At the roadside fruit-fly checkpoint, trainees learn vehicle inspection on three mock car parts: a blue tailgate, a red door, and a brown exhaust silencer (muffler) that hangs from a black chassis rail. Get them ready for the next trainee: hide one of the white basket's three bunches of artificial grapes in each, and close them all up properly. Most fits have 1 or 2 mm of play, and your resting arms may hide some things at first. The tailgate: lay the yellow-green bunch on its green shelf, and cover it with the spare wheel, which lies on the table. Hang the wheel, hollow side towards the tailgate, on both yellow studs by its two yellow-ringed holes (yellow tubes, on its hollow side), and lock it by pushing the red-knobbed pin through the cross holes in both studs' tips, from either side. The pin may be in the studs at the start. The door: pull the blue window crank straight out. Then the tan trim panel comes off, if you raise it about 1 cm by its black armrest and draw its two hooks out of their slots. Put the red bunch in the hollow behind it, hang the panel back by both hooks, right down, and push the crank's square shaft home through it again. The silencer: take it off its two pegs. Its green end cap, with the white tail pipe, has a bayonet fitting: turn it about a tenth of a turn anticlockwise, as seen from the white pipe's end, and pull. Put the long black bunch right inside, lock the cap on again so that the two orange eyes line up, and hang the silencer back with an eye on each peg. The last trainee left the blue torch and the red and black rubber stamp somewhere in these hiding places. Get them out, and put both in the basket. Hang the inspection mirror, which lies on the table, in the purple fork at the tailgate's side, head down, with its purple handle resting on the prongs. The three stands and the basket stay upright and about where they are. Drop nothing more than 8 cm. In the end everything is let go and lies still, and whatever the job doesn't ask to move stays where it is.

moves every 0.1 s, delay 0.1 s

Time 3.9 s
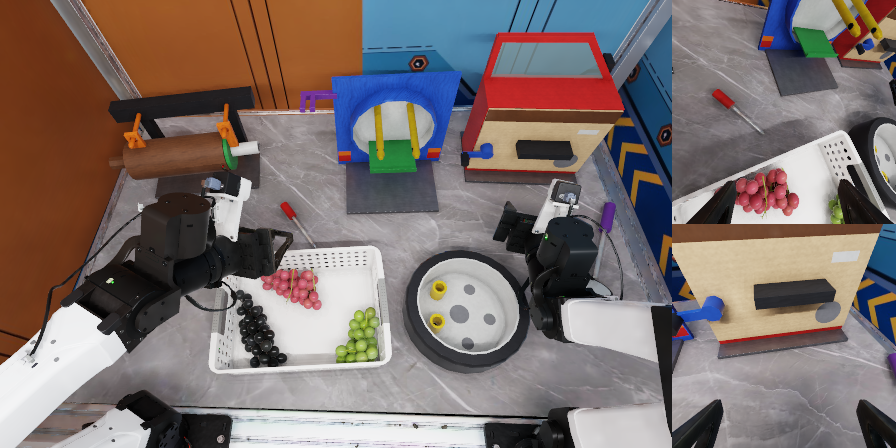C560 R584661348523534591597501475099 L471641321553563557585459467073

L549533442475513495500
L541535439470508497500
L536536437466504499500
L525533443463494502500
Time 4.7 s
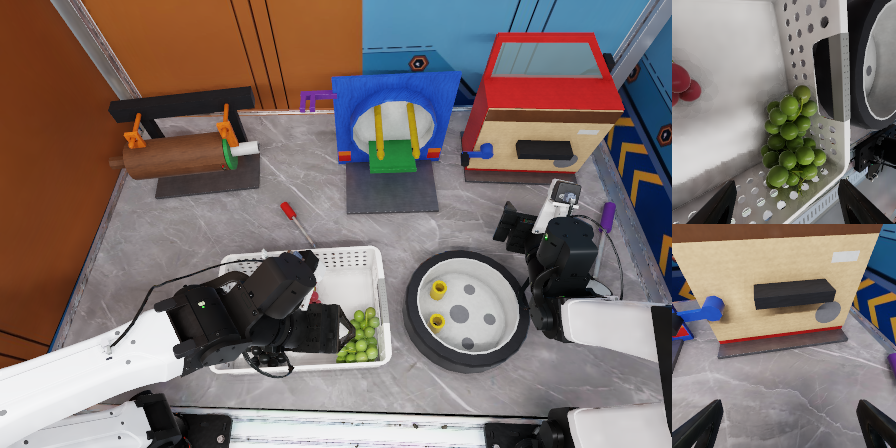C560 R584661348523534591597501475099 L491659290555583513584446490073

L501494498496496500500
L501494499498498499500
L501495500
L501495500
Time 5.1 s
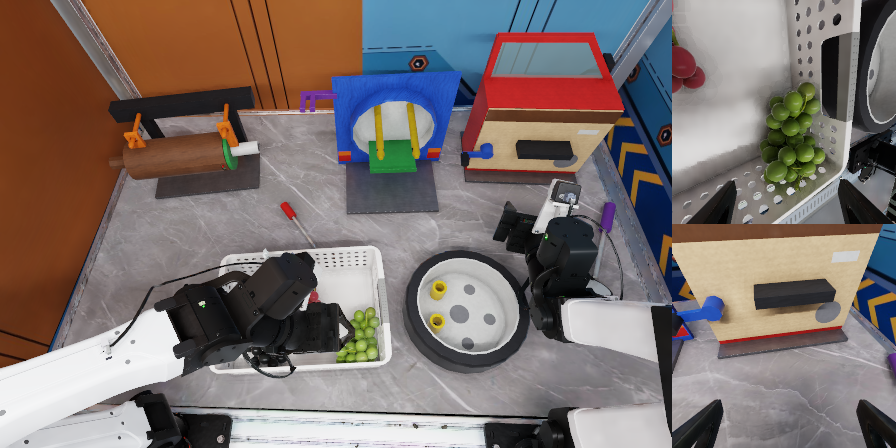C560 R584661348523534591597501475099 L491659289554583512584446494073

L501496500
L501498500
hold
hold
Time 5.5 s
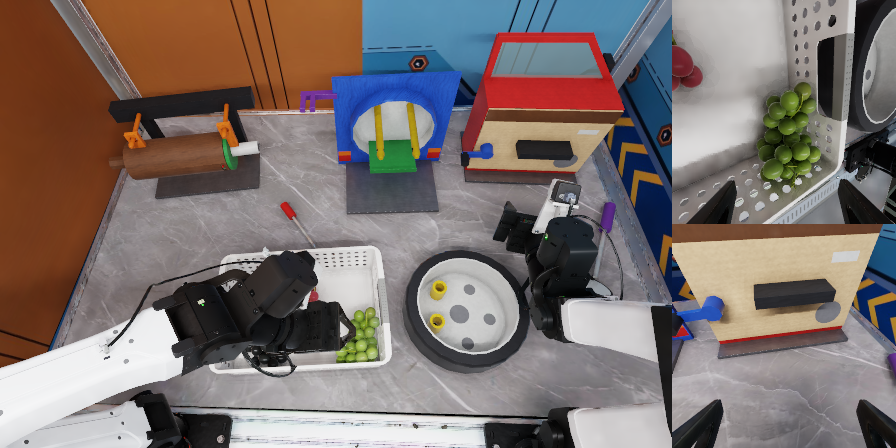C560 R584661348523534591597501475099 L491658289555583512584445495073

L508512502
L516524505
L523535508
L525541508
L525539509
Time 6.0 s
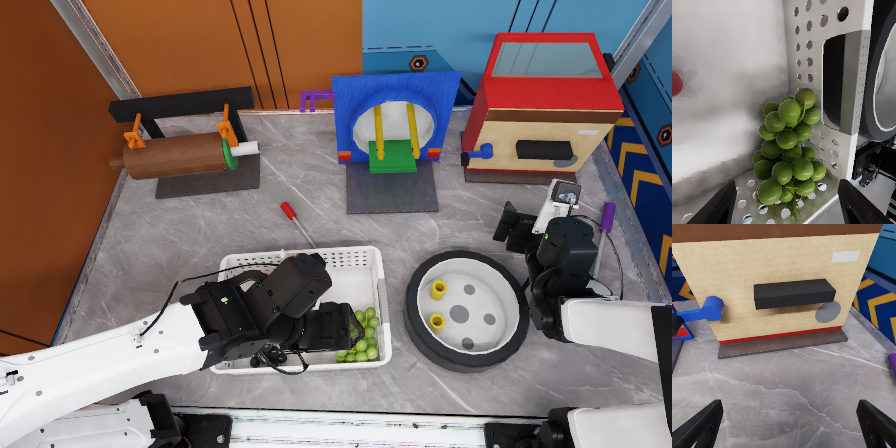C560 R584661348523534591597501475099 L496666290553584509585447495073

L526535511502498497500
L518523510503498496500
L510513507503498497500
L504505505504498497500
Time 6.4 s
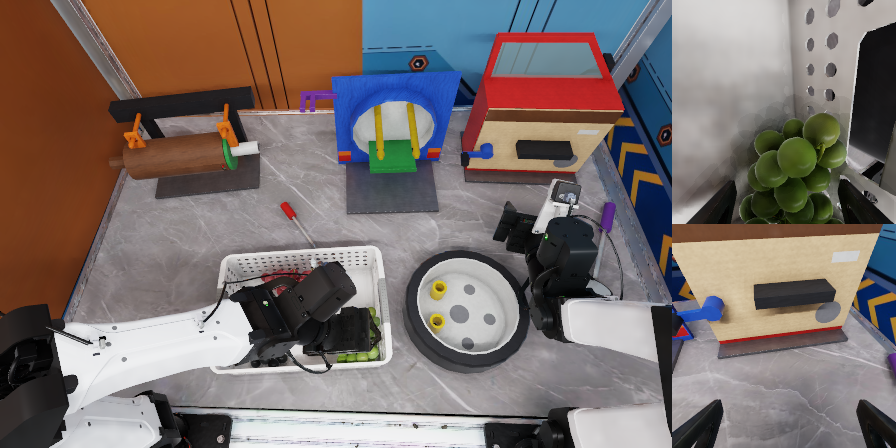C560 R584661348523534591597501475099 L502674292554584508584446496073

L503503504503499498500
L502504502503499499500
L501504501
L500504501
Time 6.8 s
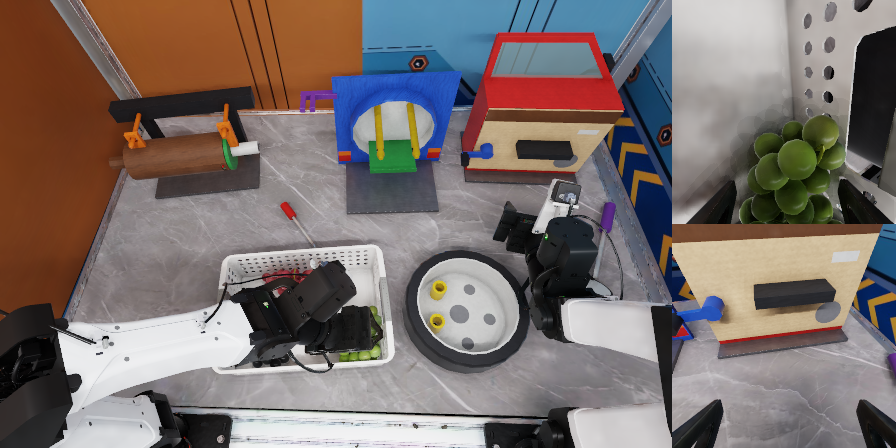C560 R584661348523534591597501475099 L503674293556582511583445495073

L499504501
L499503500
L499503500
L499502499499500501460
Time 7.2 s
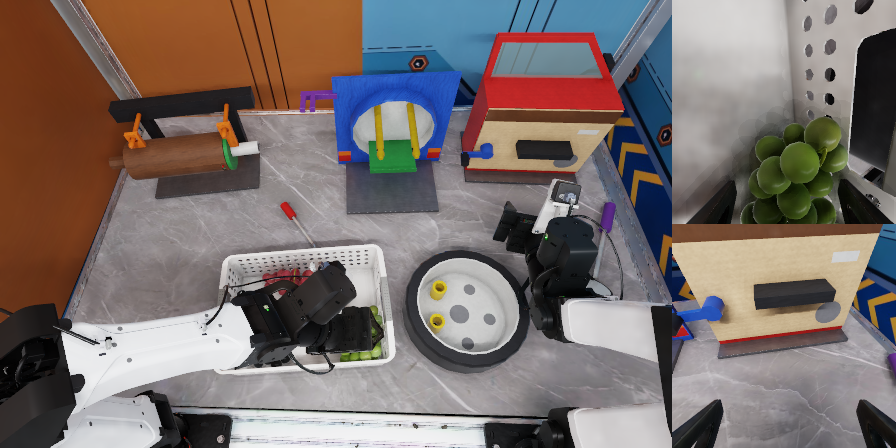C560 R584661348523534591597501475099 L503675293556582512583444495073

L499502499499500501460
L498501498499500501460
L496503498499500502460
L497502498499500501460
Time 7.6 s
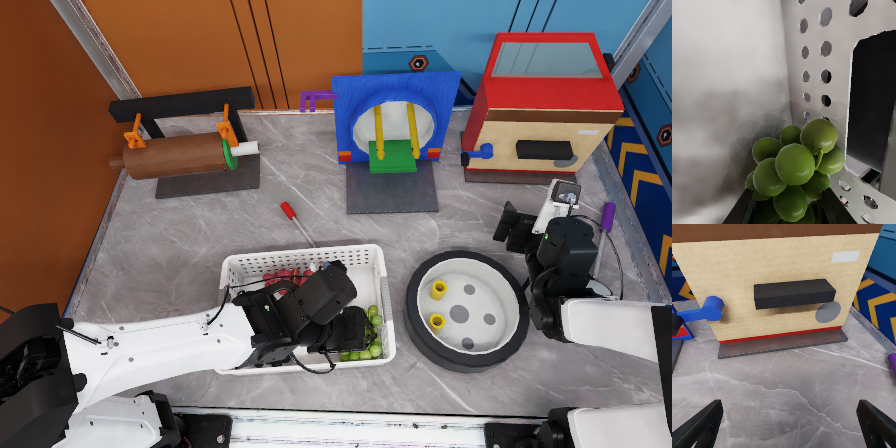C560 R584661348523534591597501475099 L503675293557582513582444495042

L497502498499500501460
L497502498499500501460
L497502498
L497502498
L497502498
L497502498
L497502498
L497502498
L497502498
L497502498
L497502498
L497502499
L498502499
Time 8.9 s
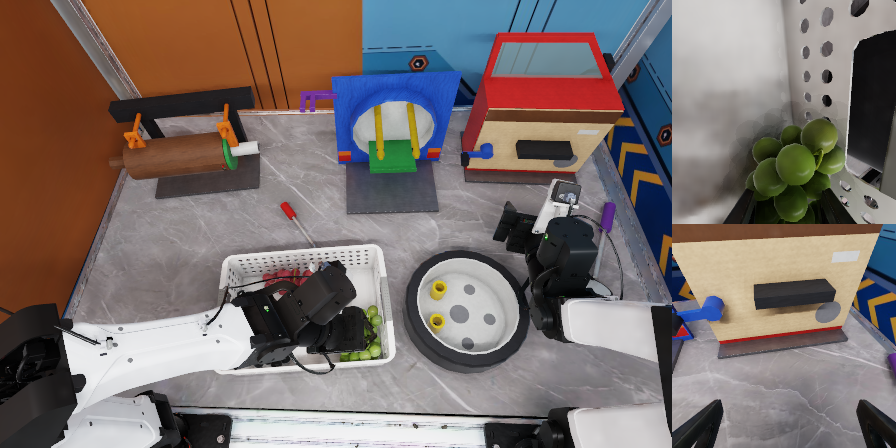C560 R584661348523534591597501475099 L503675293557581513582443495041

L498502499
hold
L499484500
L498467499
L499452500
L506438504502500498490
L512430508503500495490
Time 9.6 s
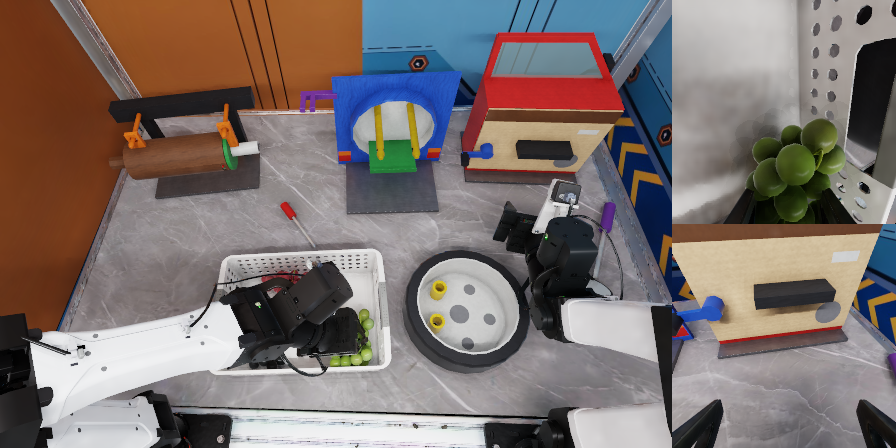C560 R584661348523534591597501475099 L499668291551585510586449497041

L512429508504500494490
L510448506503500495490
L508466505503500495490
L508479505503500495490
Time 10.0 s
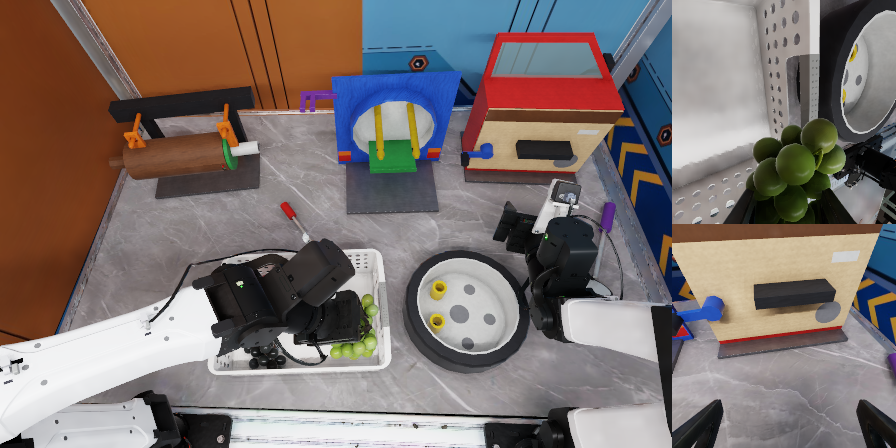C560 R584661348523534591597501475099 L500655291551586509586449497041

L510481507504500494490
L514478509505500492490
L515477510505500492490
L516478510506500492490
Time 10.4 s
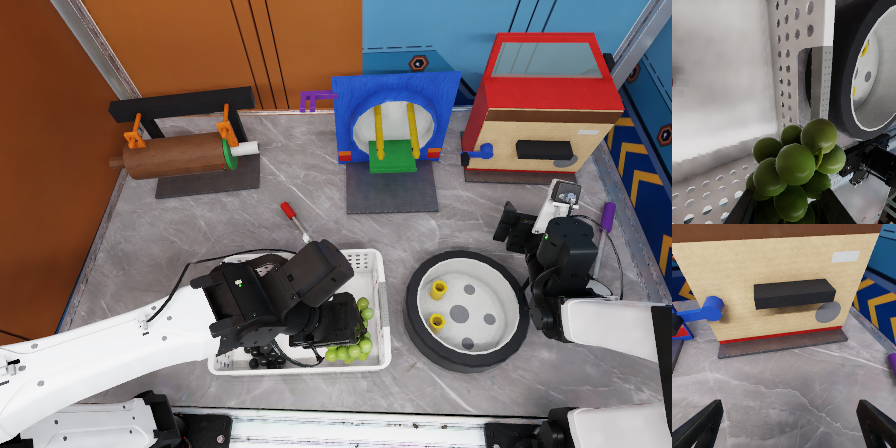C560 R584661348523534591597501475099 L499655291549587508587451498041

L514481509505500492490
L509488506503500495490
L505494503502500497490
L503497502
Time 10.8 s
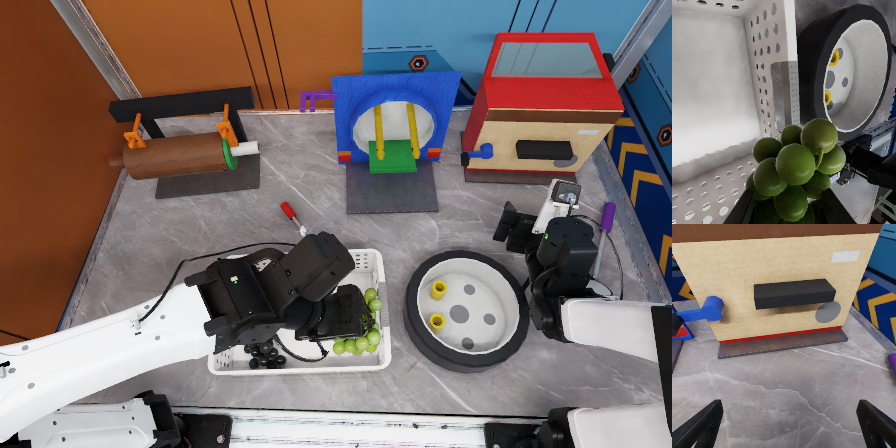C560 R584661348523534591597501475099 L502650293555583512584445496041

L501500501
hold
hold
hold
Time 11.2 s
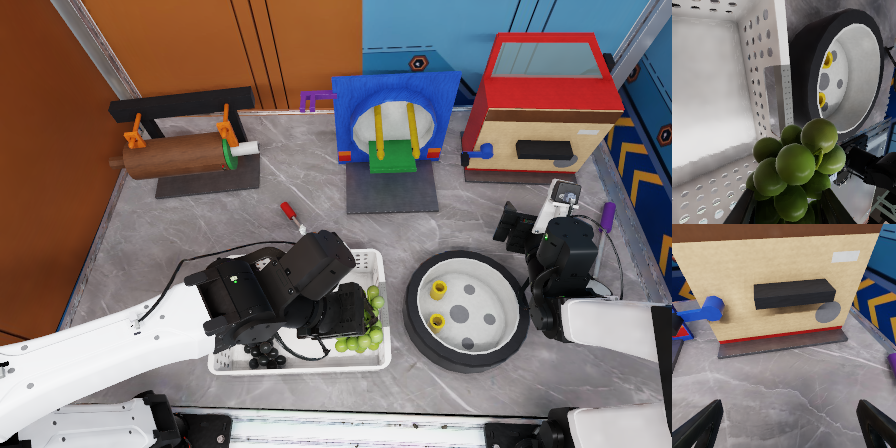C560 R584661348523534591597501475099 L503650293556582512583445495041

L499501499
L499502499
L499501499
L499501499
L499502499
L499502499
L499502499
L499502499
L499502499
L499502499
L504493514510507496490
L509483529520514491490
L517478543530519488490
L523476552537521487490
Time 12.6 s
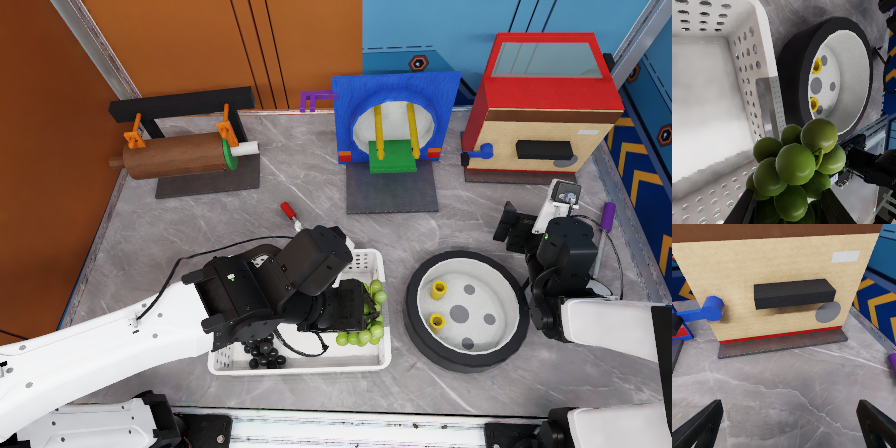C560 R584661348523534591597501475099 L504648297560579516580442486041

L530481555541523488490
L535488558543523490490
L534495561545521493490
L533496562548519493490
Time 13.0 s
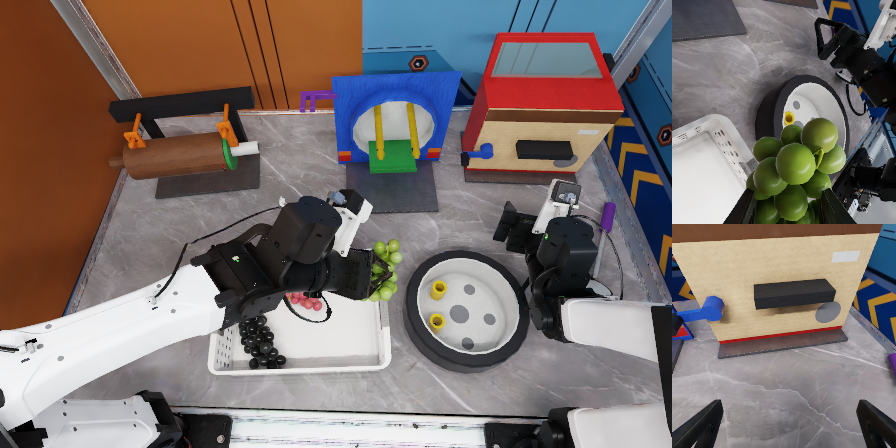C560 R584661348523534591597501475099 L512645316573562530567447448041

L528493561550517494490
L524491560552516494490
L517490556553514495490
L512489552554512496490
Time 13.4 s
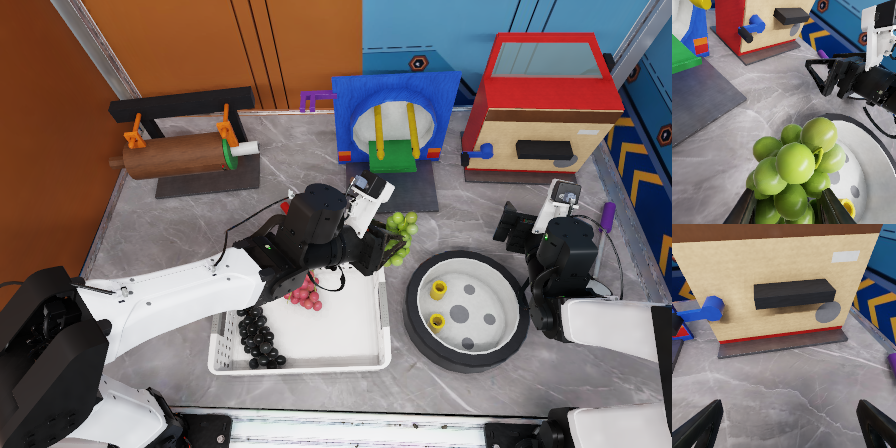C560 R584661348523534591597501475099 L518648331579546540557468424041

L506489546554510498490
L501488542555508499490
L495487536555506501490
L491487531555504502490
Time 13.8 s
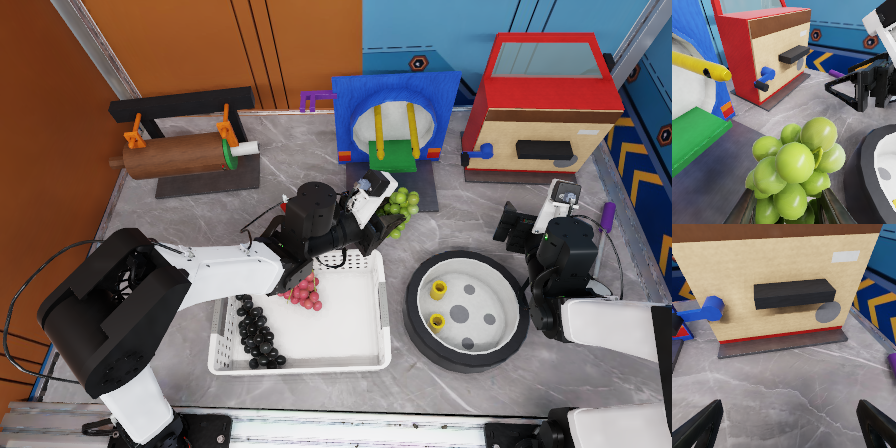C560 R584661348523534591597501475099 L519650346583525550550505414041

L493486519542503501490
L497485509529502500490
L500485501518502499490
L500489500511502499490
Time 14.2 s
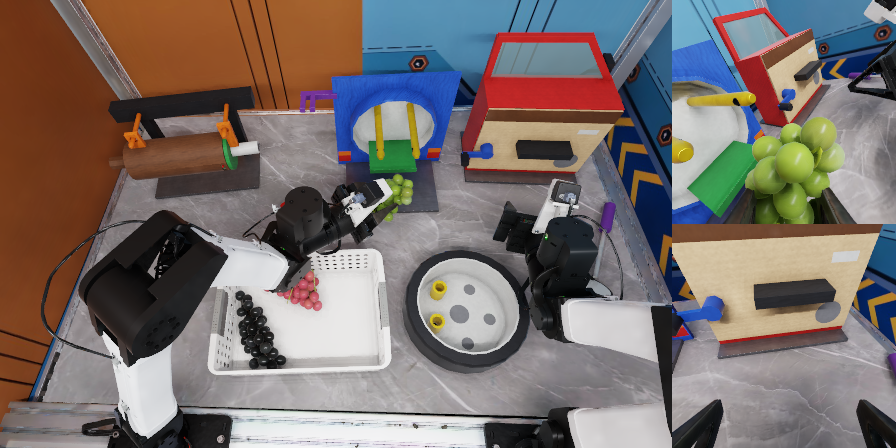C560 R584661348523534591597501475099 L517648353584507554548536420041

L500497499507502499490
L500500499504501500490
L499503500
L499506501
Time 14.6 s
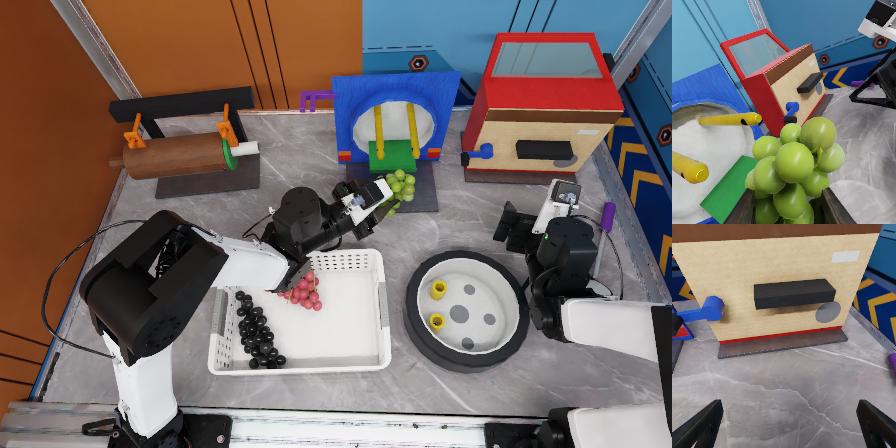C560 R584661348523534591597501475099 L518645352585503553548540422041

L499506501
L499504501
L499502501
hold
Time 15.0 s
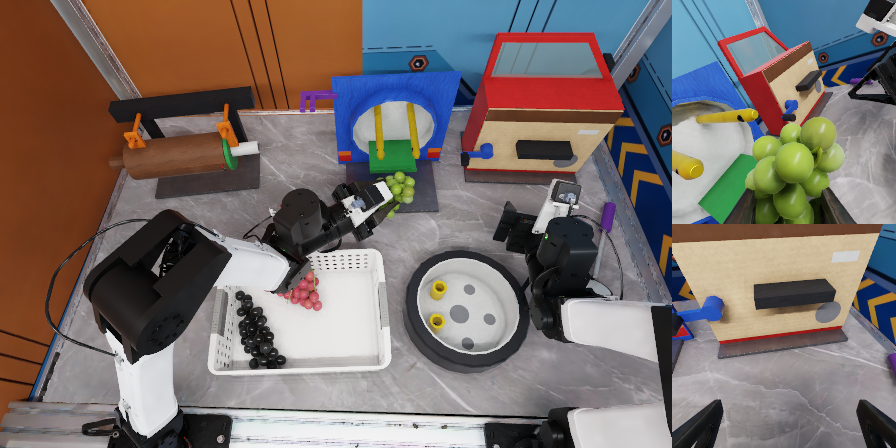C560 R584661348523534591597501475099 L518647352585503553547541422041

hold
L499503513
L499505526499501501490
L500503537
L501497540
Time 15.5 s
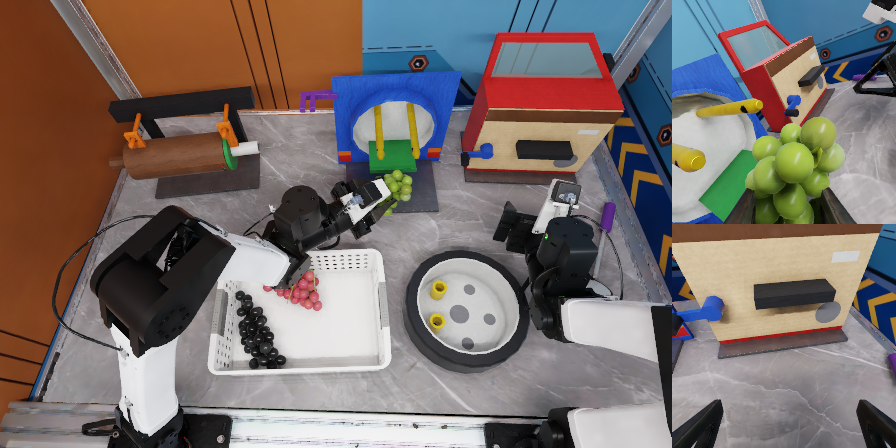C560 R584661348523534591597501475099 L516649359584504554548540422041

L503495536
L504497534
L504500534
L503502535
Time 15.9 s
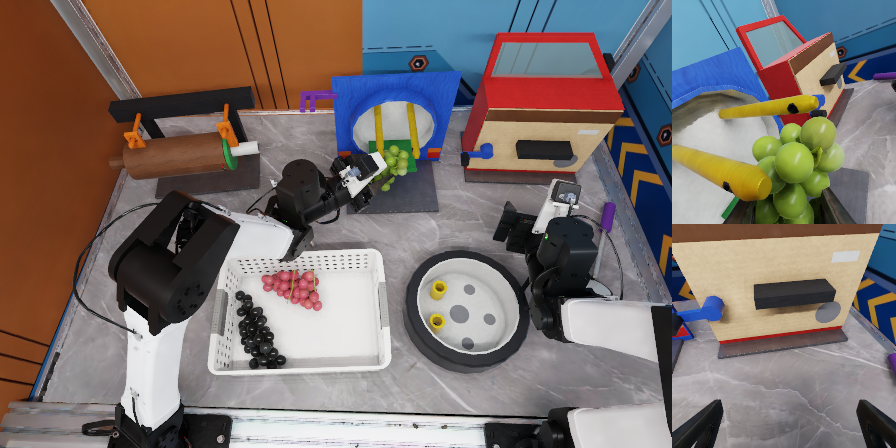C560 R584661348523534591597501475099 L516647371584502554548541423041

L503502532
L503502528
L504501524499501501490
L504500522
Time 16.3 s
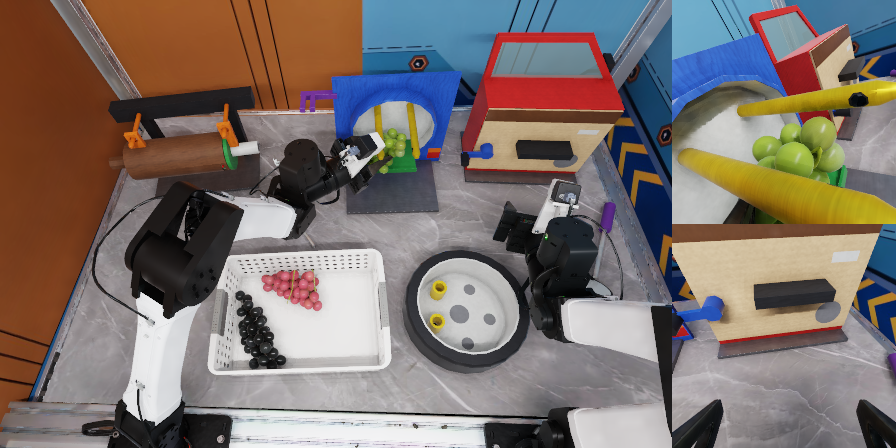C560 R584661348523534591597501475099 L516647380584502554548541423041

L504504515
L503507509
L503506504
L504503503
